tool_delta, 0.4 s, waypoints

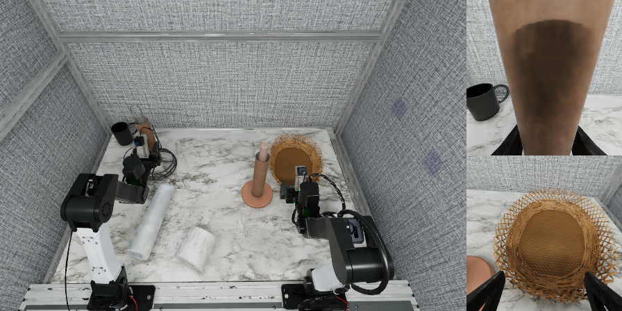R 245 799 500, 3 41 91, 100 -6 0, 91. L -342 737 648, 0 2 100, 100 0 0, 49. Camera 882, 0 78 62, 100 0 0

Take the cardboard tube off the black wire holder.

R500500500 L522500499500496500496
